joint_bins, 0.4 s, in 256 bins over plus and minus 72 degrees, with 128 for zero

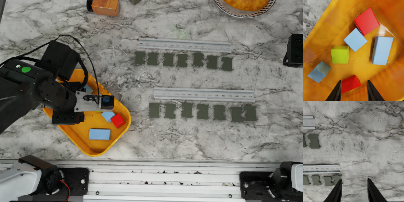R joints -6 86 71 -65 -2 -1, 296 -326 135, 18 0 -98, -7 -100 -1, 38. L joints -20 72 46 -61 5 68, 182 220 72, 4 -10 -99, -100 -3 -3, 39. Camera 7 -6 712, 30 6 -95, 2 -100 -5

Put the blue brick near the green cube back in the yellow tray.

128 128 128 128 128 128 105 146 138 142 122 129 146 107
